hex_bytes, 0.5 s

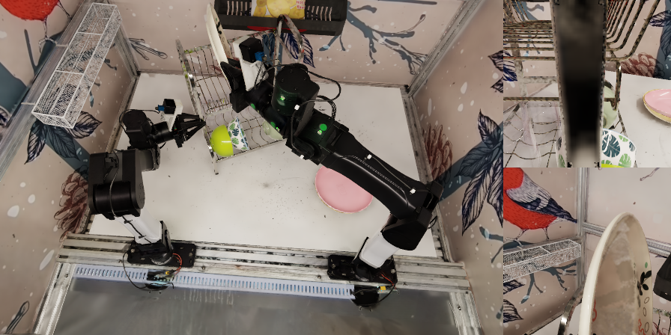R -44 455 482, -66 -4 75, 75 -4 66, 7. L -144 736 547, 93 0 36, 36 -1 -93, 18. Camera 951, 1 88 47, 100 -1 0

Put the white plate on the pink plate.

8367E874080D80C7FAFFF800800800800800800FFF
